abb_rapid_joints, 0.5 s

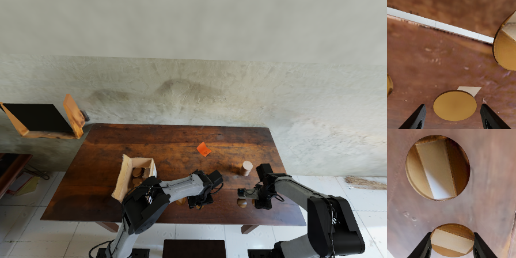R joints 4 90 44 -44 0 -75, 234 -293 16, 0 0 -100, 98 -19 0, 48. L joints -54 120 83 -52 0 -68, 227 -4 15, 0 -1 -100, 24 -97 1, 66. Camera -49 47 867, 67 -2 -74, 0 -100 3
T_ROB_R: MoveAbsJ [3.9,90.4,44.1,-44.0,0.3,-75.3], vmax, fine, tool0;
T_ROB_R: g_MoveTo 48.1;
T_ROB_L: MoveAbsJ [-53.9,120.3,82.8,-52.1,0.4,-67.9], vmax, fine, tool0;
T_ROB_L: g_MoveTo 66.0;

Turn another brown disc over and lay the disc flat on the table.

T_ROB_R: MoveAbsJ [4.0,90.4,43.8,-42.6,0.4,-75.3], vmax, fine, tool0;
T_ROB_R: g_MoveTo 41.6;
T_ROB_L: MoveAbsJ [-53.9,120.6,82.8,-51.9,0.4,-67.9], vmax, fine, tool0;
T_ROB_L: g_MoveTo 66.3;
